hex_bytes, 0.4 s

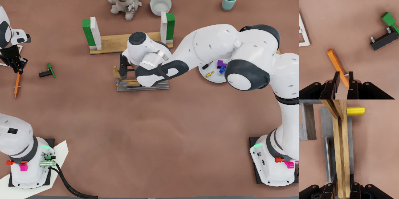R -42 1212 643, 1 100 0, -1 0 100, 24. L -642 1155 678, -7 97 -25, 96 0 -29, 21. Camera 1232, -1 91 41, 100 1 0

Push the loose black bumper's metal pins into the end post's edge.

800800800800800800FFF8579007348DE803B23C06
